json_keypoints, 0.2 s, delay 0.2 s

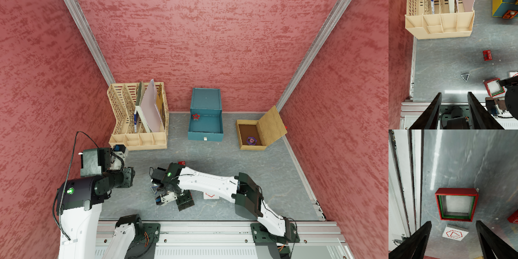R 133 97 66, -5 -12 -99, 94 34 -8, 78. L 177 321 235, 51 0 -86, 1 -100 0, 48. Camera -47 59 799, 63 -1 -78, 0 -100 1
{"right": {"points": [138.9, 111.9, 184.8, 87.4, 81.0, 69.9, 179.3, 113.9, 61.7]}, "left": {"points": [116.1, 321.3, 338.1, 177.1, 287.3, 234.7, 176.7, 355.7, 234.6]}}

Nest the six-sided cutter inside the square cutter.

{"right": {"points": [140.6, 107.7, 205.8, 90.3, 79.1, 90.0, 181.8, 111.7, 83.1]}, "left": {"points": [116.0, 321.4, 338.1, 177.1, 287.2, 234.7, 176.7, 355.7, 234.6]}}
